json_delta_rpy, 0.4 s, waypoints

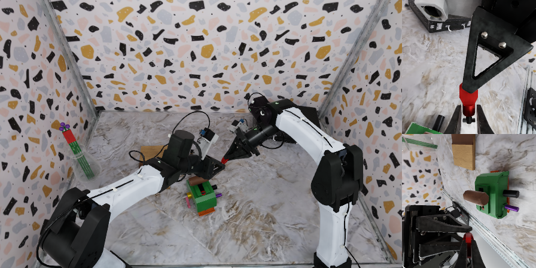R 339 -33 203, -23 76 -61, -1 -63 -78, 5. L 310 -3 187, 35 -82 -46, -72 -55 44, 18. Camera -136 88 848, 66 -4 -75, -2 -100 3

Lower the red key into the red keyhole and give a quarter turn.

{"right": {"position": {"x": 0.6, "y": 0.2, "z": -0.5}, "rotation": {"roll": 0.0, "pitch": -0.3, "yaw": 0.0}, "grip": 0.00}, "left": {"position": {"x": 0.8, "y": -1.0, "z": 1.0}, "rotation": {"roll": -0.5, "pitch": 0.0, "yaw": 0.0}, "grip": 0.41}}
